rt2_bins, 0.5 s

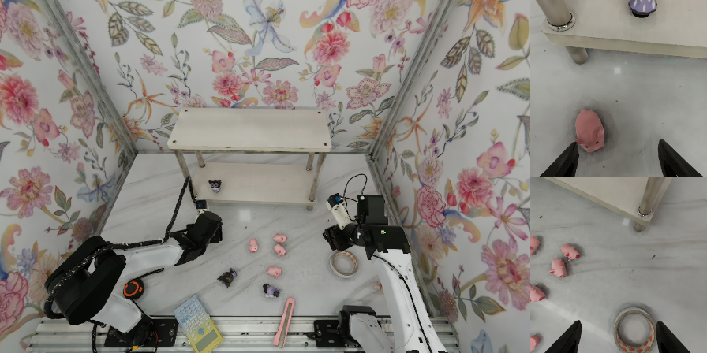R 245 -271 173, 51 23 -83, 42 -91 1, 66. L 328 152 49, 73 4 -68, 7 -100 1, 72. Camera -125 -57 876, 64 0 -77, 0 -100 0

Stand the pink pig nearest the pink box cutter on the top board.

0 128 128 128 128 128 128 73 116 126 124 132 116 169 71
